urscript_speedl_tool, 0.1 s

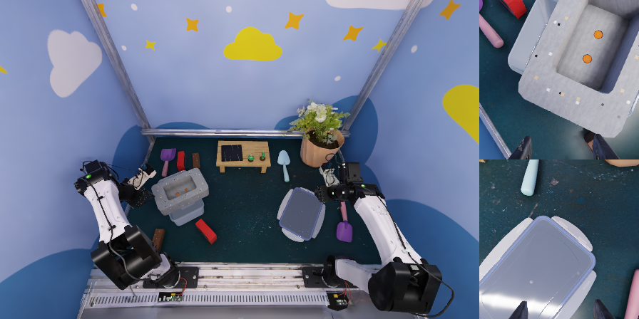R 364 717 410, -8 87 49, 98 -1 18, 48. L -343 683 375, 26 87 43, 82 3 -58, 46. Camera 880, 2 78 63, 100 -2 0

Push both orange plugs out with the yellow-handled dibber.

speedl(in_tool([0.000, 0.000, 0.000, 0.00, 0.00, 0.00]), a=5) # right
rq_move(125) # right
speedl(in_tool([-0.127, -0.006, -0.041, 0.29, 0.12, -0.34]), a=5) # left
rq_move(128) # left
